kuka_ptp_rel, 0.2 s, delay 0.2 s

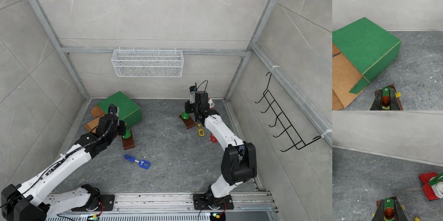R joints 11 93 76 -15 -2 0, 483 -202 233, 83 19 -53, 22 -98 -2, 11. L joints -31 65 55 -25 -23 -17, 333 182 240, 85 -6 -53, -5 -100 3, 11. Camera -124 -42 876, 65 -2 -76, -1 -100 2

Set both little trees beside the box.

R: PTP_REL {A1 2.72, A2 2.10, A3 2.07, A4 0.20, A5 0.17, A6 0.00}
R: GRIP(0.0)
L: PTP_REL {A1 -2.21, A2 4.86, A3 2.60, A4 1.93, A5 -1.17, A6 -0.77}
L: GRIP(0.0)
